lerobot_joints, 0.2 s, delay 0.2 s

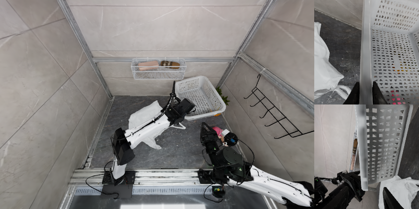R joints 66 26 24 4 62 75, 209 -197 301, 100 8 0, 2 -24 -97, 52. L joints -56 113 111 -41 -32 -60, 366 -91 281, 78 -24 -58, 7 -88 47, 18. Camera -50 64 802, 65 0 -76, 0 -100 0
{"right_j1.pos": 65.7, "right_j2.pos": 26.3, "right_j3.pos": 24.1, "right_j4.pos": 3.5, "right_j5.pos": 61.5, "right_j6.pos": 74.8, "right_grip.pos": 55, "left_j1.pos": -56.4, "left_j2.pos": 113.1, "left_j3.pos": 111.5, "left_j4.pos": -40.5, "left_j5.pos": -31.5, "left_j6.pos": -60.1, "left_grip.pos": 19}

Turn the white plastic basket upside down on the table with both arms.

{"right_j1.pos": 65.7, "right_j2.pos": 26.3, "right_j3.pos": 24.1, "right_j4.pos": 3.5, "right_j5.pos": 61.5, "right_j6.pos": 74.8, "right_grip.pos": 54, "left_j1.pos": -56.4, "left_j2.pos": 113.9, "left_j3.pos": 111.9, "left_j4.pos": -41.5, "left_j5.pos": -31.0, "left_j6.pos": -60.0, "left_grip.pos": 0}
